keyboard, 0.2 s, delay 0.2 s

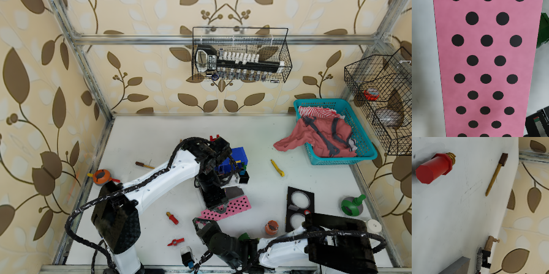R -44 801 284, -64 34 69, -28 -94 20, 4. L 34 735 324, 30 93 -20, 20 -26 -94, 64. Camera 893, -1 78 63, 100 2 0

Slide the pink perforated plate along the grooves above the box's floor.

R> x4 L> x1
